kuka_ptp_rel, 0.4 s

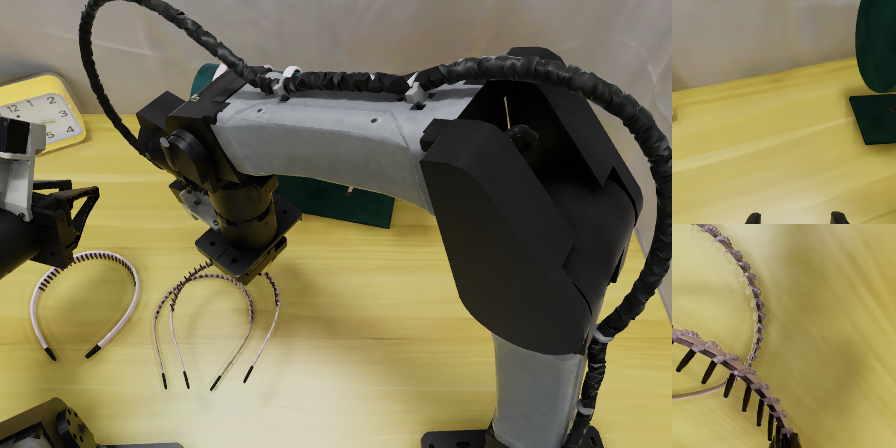R joints 52 110 83 -64 0 3, 218 50 76, 1 0 -100, 76 -65 0, 2. L joints 26 47 22 -9 38 22, 278 248 152, 86 -28 -44, -31 -95 0, 31. Camera -58 -21 592, 54 -4 -84, -4 -100 2

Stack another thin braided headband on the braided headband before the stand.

R: PTP_REL {A1 0.77, A2 4.95, A3 7.27, A4 -2.29, A5 0.16, A6 -2.08}
R: GRIP(0.0)
L: PTP_REL {A1 0.74, A2 -0.69, A3 -2.11, A4 5.71, A5 0.07, A6 -4.58}
L: GRIP(32.2)
